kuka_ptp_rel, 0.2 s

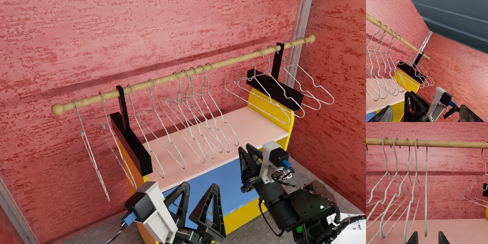R joints 53 99 89 47 50 -30, 379 -13 507, 92 -5 38, -6 -100 2, 21. L joints 3 62 77 20 50 -62, 269 188 586, 56 -74 37, -79 -35 50, 70. Camera -2 351 952, 73 -37 -57, -47 -88 -3

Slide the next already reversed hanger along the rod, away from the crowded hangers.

R: PTP_REL {A1 -0.16, A2 0.23, A3 0.42, A4 -0.36, A5 -0.18, A6 0.28}
R: GRIP(20.6)
L: GRIP(70.0)
